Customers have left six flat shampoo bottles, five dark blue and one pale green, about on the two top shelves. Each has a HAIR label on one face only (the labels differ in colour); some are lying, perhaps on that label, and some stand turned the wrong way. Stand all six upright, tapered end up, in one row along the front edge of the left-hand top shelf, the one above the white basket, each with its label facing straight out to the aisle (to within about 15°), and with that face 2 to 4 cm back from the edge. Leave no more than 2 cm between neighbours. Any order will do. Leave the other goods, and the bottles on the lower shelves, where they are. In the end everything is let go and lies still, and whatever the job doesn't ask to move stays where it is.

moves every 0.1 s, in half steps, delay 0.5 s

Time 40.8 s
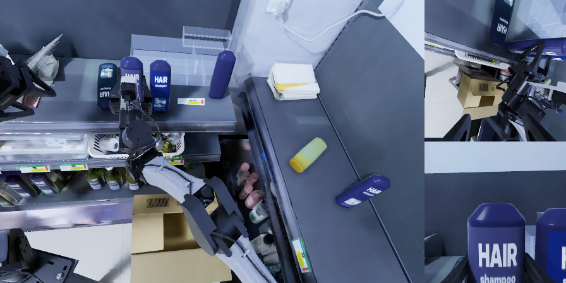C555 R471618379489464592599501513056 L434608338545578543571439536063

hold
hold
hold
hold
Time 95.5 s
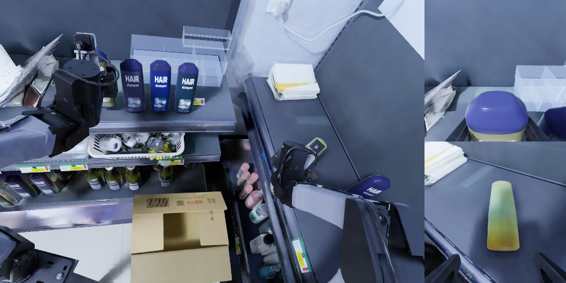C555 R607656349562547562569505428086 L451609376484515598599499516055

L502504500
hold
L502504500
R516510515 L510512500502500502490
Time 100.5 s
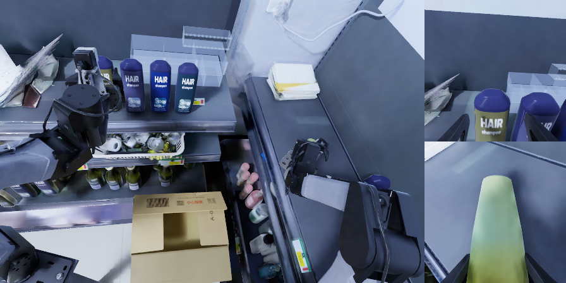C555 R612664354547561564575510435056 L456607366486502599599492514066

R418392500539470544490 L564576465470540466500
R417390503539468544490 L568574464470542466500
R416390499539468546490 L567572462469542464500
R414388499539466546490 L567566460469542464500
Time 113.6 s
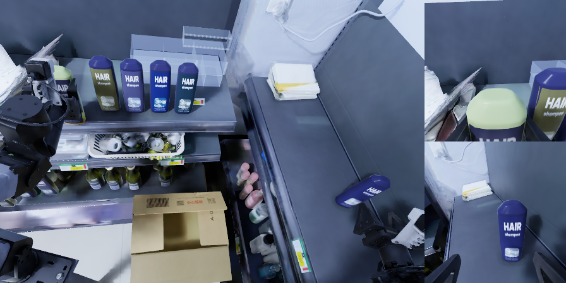C555 R642630303521516596597505478085 L433615365487504599599502513055

R511520493497504507500 L496452526517496494490
R509518494497504507500 L495452524517496494490
R503512497 L495456524515496494490
R500510498 L495454524515496493490
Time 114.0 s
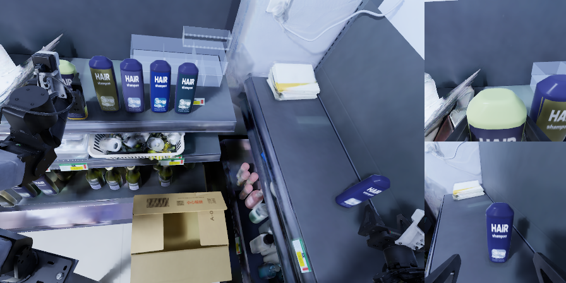C555 R644630302524515596597498476085 L434615368486506599599503514055

R500508500 L494454520517496492490
R498506500 L493454514517496492490
R498504500 L492456510515496494490
R498504498 L492454508517496494490
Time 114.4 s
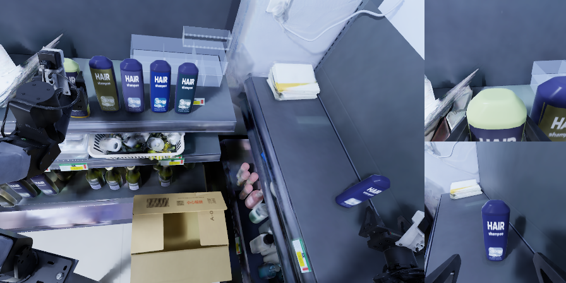C555 R646631301526516595596499474085 L435616371486507599599503514055

R498504500 L492454508517496494490
R498504500 L492454508517496492490
R498504500 L492456508515496494490
R498504500 L493466506513496495490
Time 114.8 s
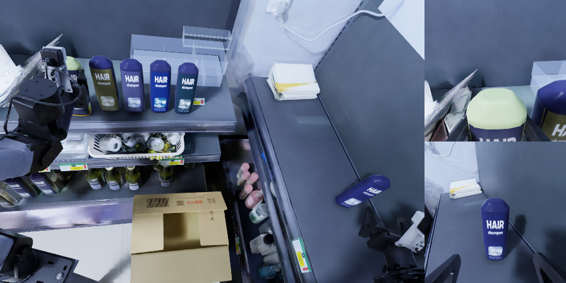C555 R646632301526517595596500473085 L435615372486507599599504514055

R498504500 L495482503507498496490
R498504498
R498504498 L500504500
L502506500
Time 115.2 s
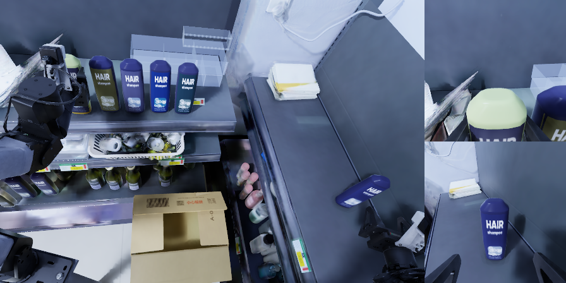C555 R646632301527517595596500473085 L435612373486504599599502514055

L502504500
L502504500
L502504500
L502504500
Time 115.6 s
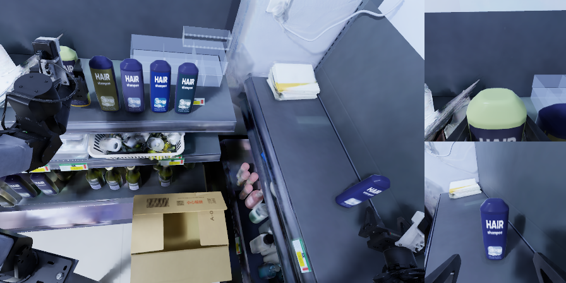C555 R646632301527517595596500473085 L434609374484500599599500516055

L502504500
L502504500
L502504500
R503504524 L511516502493504497490
R509508547 L521526501488510494490
R518508568 L519534502488508494490
R527490580505500495500 L515538501489506496490
R538470575508504488500 L515536501491506498490
R538464567509506486500 L515536501492506500490
R533466556509506486500 L514532499494506499490
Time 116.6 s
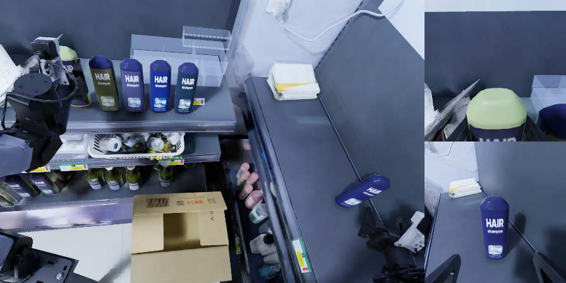C555 R646635303526519595596503473085 L434610374484500599599498516055

R526468541509504488500 L514526497496506501490
R525468535509504488500 L513522495496506501490
R522466534509502488500 L513520495498506500490
R519466537509502488500 L513518495498506500490
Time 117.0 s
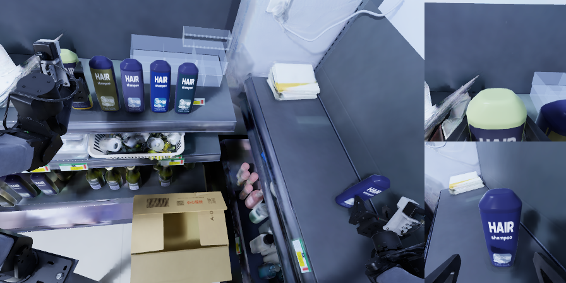C555 R647639314524522595597505475085 L434612374484503599599497516055

R519468537509502488500 L513518495498506500490
R516468535510502490500 L511518493498506500490
R518468533508500490500 L507514494
R518466533508500490500 L503510497
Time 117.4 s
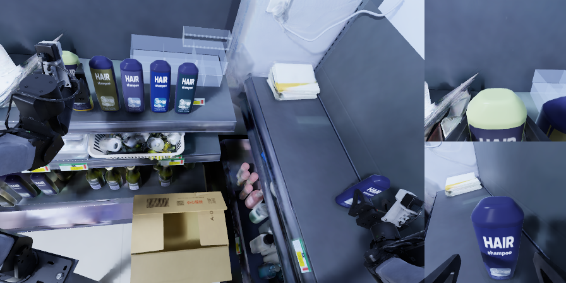C555 R649640318525522594596505474085 L434613374484504599599497516055

R515466529508500488500
R510472524508500490500
R508476519506500492500
R510474516508500492500
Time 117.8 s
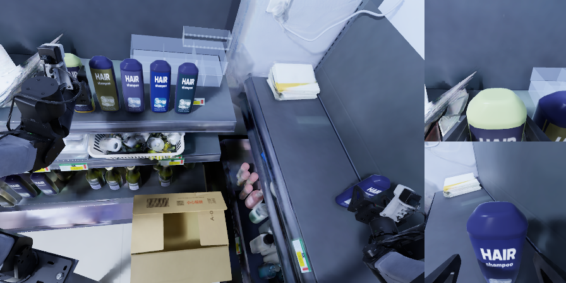C555 R650641321525522594596505474085 L435615374486505599599498514055

R510470516508500490500
R510470516508500490500
R507472515508500490500
R504480509505500493500
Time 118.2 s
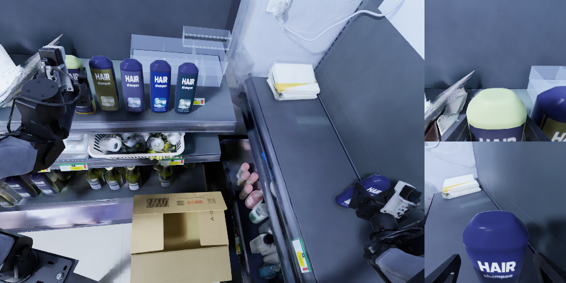C555 R651640323525521594596504474085 L436616374487505599599497513055

R501492504
hold
hold
hold
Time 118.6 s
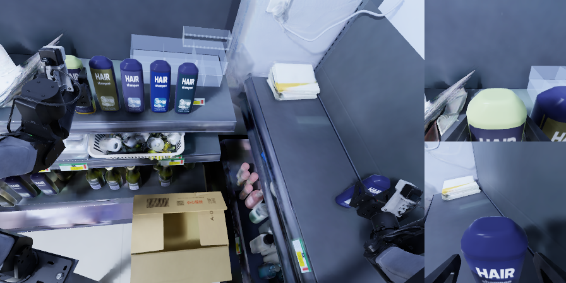C555 R652638324525518595596502474085 L436616374487505599599497513055

R500500500500500500460 L498500498498500500514
R500500500500500500460 L496500499498500500511
R500500500500500500460 L496500499498500500510
R500500500500500500460 L498512498494500501500
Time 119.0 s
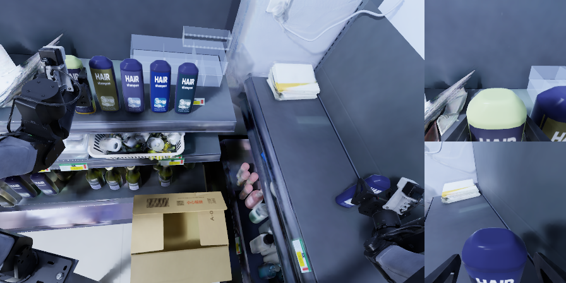C555 R652637325526517595596501474085 L436616374487505599599497513055

R500500500500500500460 L500520490490500502500
R500500500500500500460 L500524482488500503500
R500474500 L502526471486500503500
R500446498 L499530461486500503500
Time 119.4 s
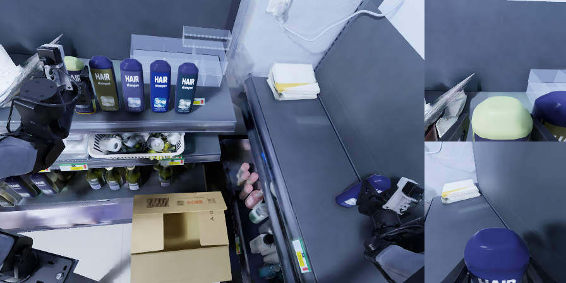C555 R652637325526517595596501474055 L436613374487501599599496513066

R482428510 L500536457482498504500
R462410521502496498490 L499544453481496504500
R441404536506492492490 L500548455479496505500
R430402545510490490490 L494556454475494506500
